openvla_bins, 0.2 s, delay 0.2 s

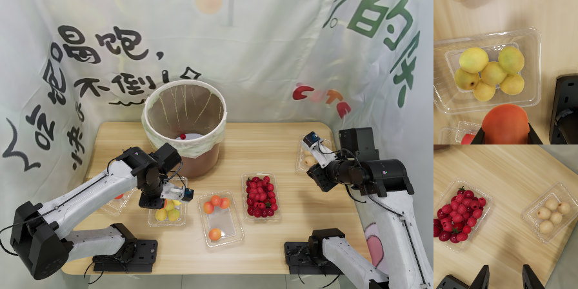R 286 75 734, -18 7 98, 83 -53 19, 34. L -184 180 804, -1 55 84, -10 83 -55, 35. Camera 898, 1 -54 -84

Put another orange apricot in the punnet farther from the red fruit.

128 128 128 128 128 128 93 105 124 133 127 124 122 81
